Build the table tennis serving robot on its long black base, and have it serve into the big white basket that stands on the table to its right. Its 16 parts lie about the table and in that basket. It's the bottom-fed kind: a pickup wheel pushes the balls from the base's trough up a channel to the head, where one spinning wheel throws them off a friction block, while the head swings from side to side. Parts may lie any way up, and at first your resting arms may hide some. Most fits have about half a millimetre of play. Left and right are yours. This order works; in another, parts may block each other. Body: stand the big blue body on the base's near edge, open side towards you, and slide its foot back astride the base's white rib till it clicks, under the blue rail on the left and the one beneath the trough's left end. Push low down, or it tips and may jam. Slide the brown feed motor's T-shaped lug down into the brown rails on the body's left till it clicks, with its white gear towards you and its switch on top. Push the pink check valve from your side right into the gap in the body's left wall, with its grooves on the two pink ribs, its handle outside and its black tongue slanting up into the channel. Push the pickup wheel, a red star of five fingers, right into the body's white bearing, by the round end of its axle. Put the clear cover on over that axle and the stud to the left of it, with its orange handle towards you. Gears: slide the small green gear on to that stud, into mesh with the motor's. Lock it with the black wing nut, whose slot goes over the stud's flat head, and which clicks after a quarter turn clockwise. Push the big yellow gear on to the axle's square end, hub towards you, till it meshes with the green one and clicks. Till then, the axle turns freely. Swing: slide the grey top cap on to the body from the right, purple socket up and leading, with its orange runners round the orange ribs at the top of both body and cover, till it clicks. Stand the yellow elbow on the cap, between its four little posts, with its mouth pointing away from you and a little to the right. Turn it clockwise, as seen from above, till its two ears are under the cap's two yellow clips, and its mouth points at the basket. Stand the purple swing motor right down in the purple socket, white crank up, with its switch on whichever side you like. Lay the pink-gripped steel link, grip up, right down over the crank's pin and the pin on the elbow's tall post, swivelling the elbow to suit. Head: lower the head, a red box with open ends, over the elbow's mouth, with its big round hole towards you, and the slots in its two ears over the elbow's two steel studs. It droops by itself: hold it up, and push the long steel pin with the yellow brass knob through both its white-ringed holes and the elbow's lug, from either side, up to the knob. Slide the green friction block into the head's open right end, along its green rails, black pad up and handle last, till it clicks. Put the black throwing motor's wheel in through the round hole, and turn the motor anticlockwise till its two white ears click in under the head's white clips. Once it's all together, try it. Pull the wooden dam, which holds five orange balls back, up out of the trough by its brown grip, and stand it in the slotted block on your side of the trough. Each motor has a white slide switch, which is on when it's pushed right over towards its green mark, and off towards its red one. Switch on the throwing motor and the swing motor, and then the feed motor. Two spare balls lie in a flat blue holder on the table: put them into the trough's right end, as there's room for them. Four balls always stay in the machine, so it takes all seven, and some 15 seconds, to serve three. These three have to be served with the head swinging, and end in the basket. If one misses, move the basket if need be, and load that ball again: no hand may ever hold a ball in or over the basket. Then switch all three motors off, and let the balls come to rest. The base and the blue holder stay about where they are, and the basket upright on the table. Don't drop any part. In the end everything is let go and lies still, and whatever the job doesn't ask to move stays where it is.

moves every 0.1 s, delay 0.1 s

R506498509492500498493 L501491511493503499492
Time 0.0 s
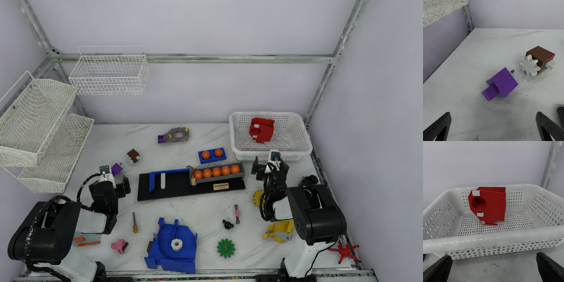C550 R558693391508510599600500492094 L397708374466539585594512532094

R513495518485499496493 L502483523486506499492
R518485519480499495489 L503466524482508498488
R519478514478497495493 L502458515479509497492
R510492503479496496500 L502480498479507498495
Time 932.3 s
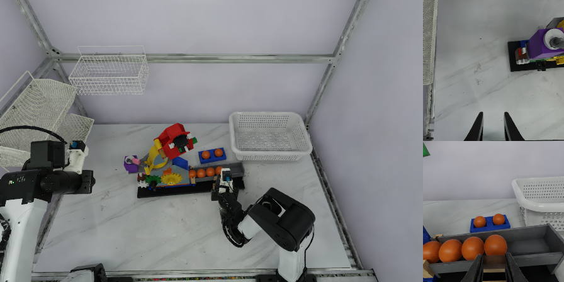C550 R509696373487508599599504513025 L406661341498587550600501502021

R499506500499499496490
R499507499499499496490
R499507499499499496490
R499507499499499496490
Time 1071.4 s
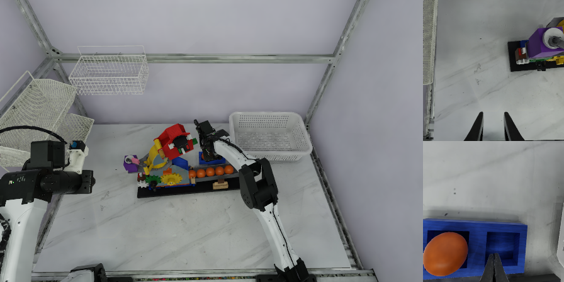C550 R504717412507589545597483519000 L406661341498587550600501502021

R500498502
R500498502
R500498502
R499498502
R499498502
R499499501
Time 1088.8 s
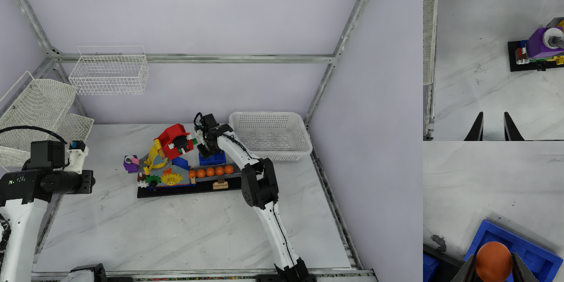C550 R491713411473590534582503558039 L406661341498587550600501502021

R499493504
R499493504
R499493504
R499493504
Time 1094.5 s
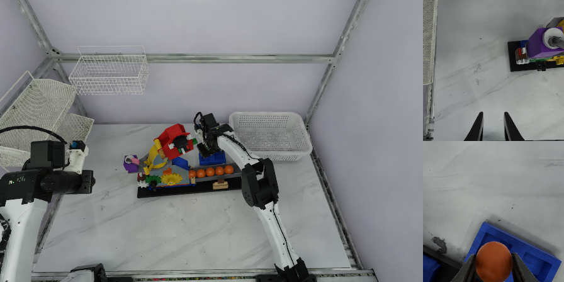C550 R490713412472589535582502558039 L406661341498587550600501502021

R508486498503504501500
R516476496505508501500
R523468491507511502500
R525463492509513503500
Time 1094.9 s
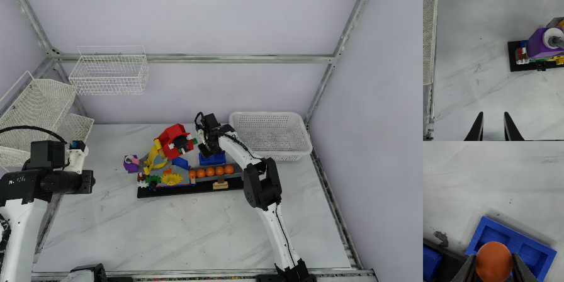C550 R493707409474588538584501555039 L406661341498587550600501502021

R526469490509514503500
R524476487508515503500
R524484483508515503500
R524487481508515503500
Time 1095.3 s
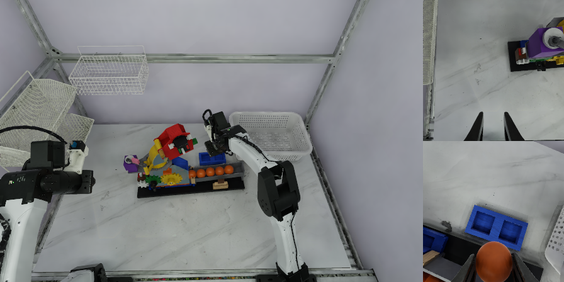C550 R501696403476584549589500545039 L406661341498587550600501502021

R525488479509515503500
R525488480510516504500
R524494482510516504500
R522498486509516504500
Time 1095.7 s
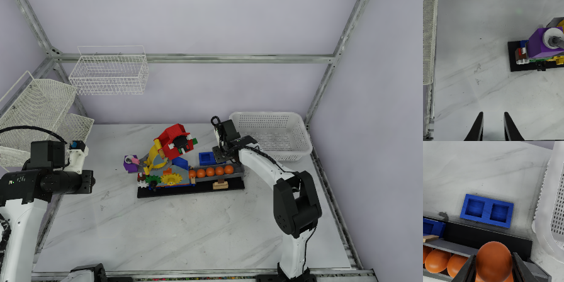C550 R509692395480580556594499534039 L406661341498587550600501502021

R519502490508514504500
R513504497506511503500
R510505498505509502500
R509505498505508502500
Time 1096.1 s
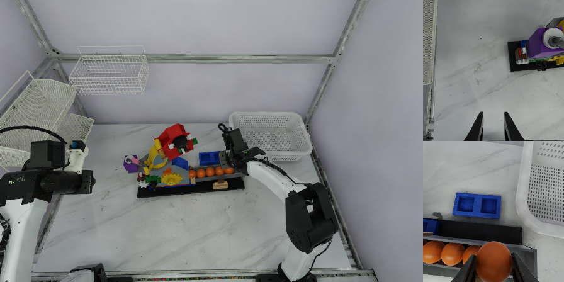C550 R515690390484575564597500524039 L406661341498587550600501502021

R510508495504508501500
R509507495503507501500
R507505497503506501500
R506505497503506501500
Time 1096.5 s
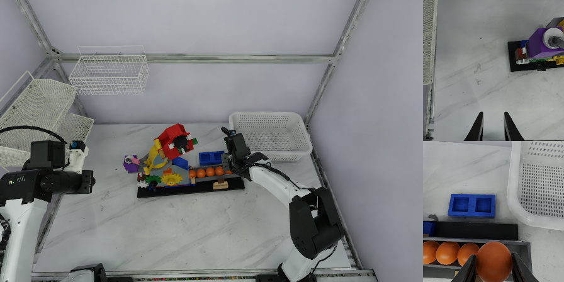C550 R518690388487573567598501518039 L406661341498587550600501502021

R507507495503506501500
R506507496503505501500
R504507498502504501500
R501506500501503501500
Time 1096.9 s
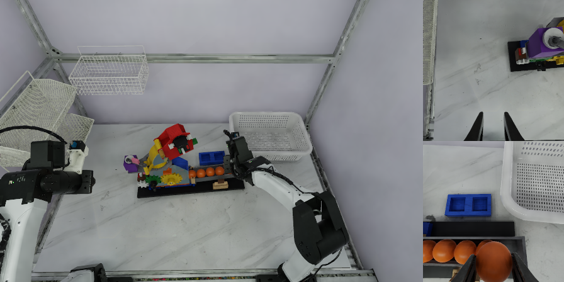C550 R520690386489571569599501515039 L406661341498587550600501502021

R500506501
R500507501
R501507501
R500507501
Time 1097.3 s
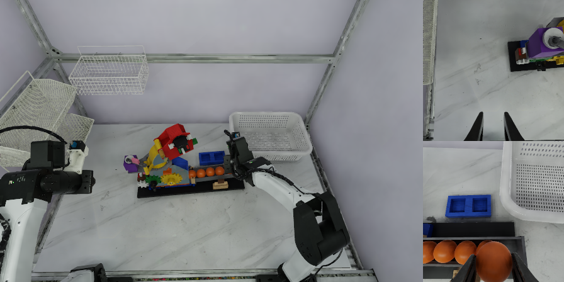C550 R520690386489571570599502514039 L406661341498587550600501502021

R500507501
R501507501
R500507501
R500507501
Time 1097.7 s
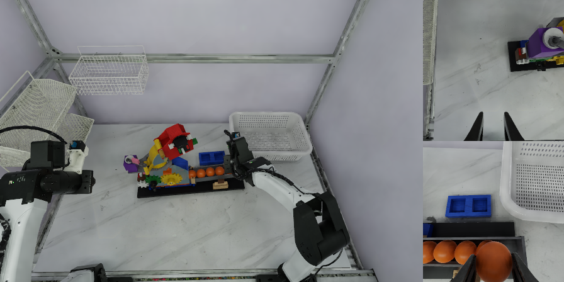C550 R520690386489571570599502514039 L406661341498587550600501502021

R500507501
R501507501
R500507501
R500507500
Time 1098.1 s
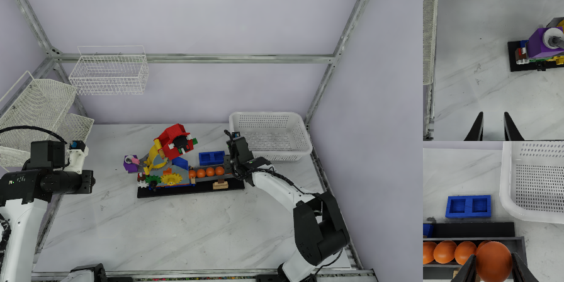C550 R520690386489571570599502514039 L406661341498587550600501502021

R500508500
R500508499
R500508499
R500508499
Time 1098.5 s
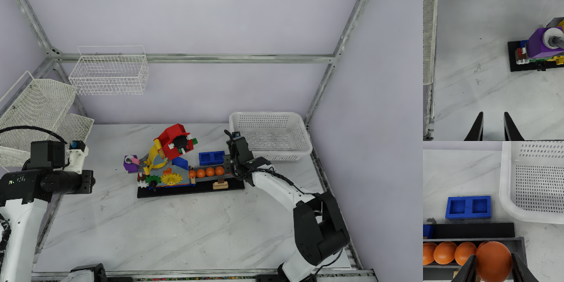C550 R520690386489570570599502513039 L406661341498587550600501502021

R500508499
R500508500
R500507500
R500506500
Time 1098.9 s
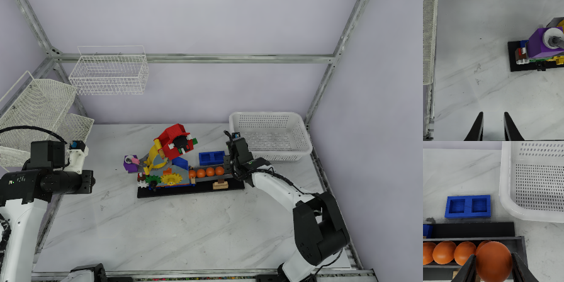C550 R520691386489570570599502513039 L406661341498587550600501502021

R500505500
R500506500
R500505500
R500505500
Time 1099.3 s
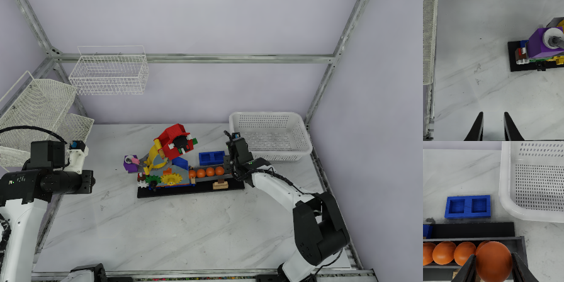C550 R520691386489570570599502513039 L406661341498587550600501502021

R500505500
R500505500
R500506500
R500505500
